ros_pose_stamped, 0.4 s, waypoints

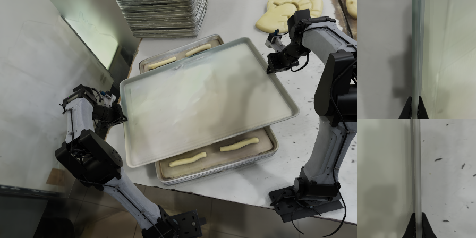R 455 -320 104, 33 24 -91, 1 -97 -25, 8. L 454 329 102, 20 -24 -95, 1 -97 24, 8. Camera 1 22 732, 50 10 -86, -22 -95 -24
right_pose: {position: {x: 0.4550, y: -0.3204, z: 0.1045}, orientation: {x: -0.978, y: 0.019, z: -0.166, w: 0.125}}
right_gripper: {position: 0.0084}
left_pose: {position: {x: 0.4540, y: 0.3291, z: 0.1025}, orientation: {x: 0.988, y: 0.019, z: 0.097, w: 0.122}}
left_gripper: {position: 0.0082}

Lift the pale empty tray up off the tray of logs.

right_pose: {position: {x: 0.4288, y: -0.3141, z: 0.1797}, orientation: {x: -0.979, y: 0.018, z: -0.166, w: 0.119}}
right_gripper: {position: 0.0000}
left_pose: {position: {x: 0.4276, y: 0.3293, z: 0.1712}, orientation: {x: 0.988, y: 0.012, z: 0.100, w: 0.119}}
left_gripper: {position: 0.0000}
